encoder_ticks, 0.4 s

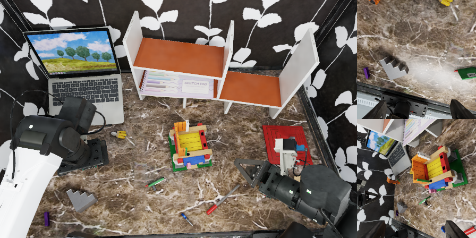R joints 39 34 46 -39 -4 63, 183 -139 270, 64 60 -47, -3 -60 -80, 73. L joints -13 77 82 -90 -8 -25, 223 280 227, 12 10 -99, 24 -97 -7, 76. Camera 22 40 818, 49 -2 -87, -3 -100 1
2497,2440,2572,1601,2007,2769,73,1905,2928,2984,1029,1959,1760,76

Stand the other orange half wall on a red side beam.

2497,2440,2572,1601,2007,2769,73,2011,3006,2942,1082,1997,1738,77
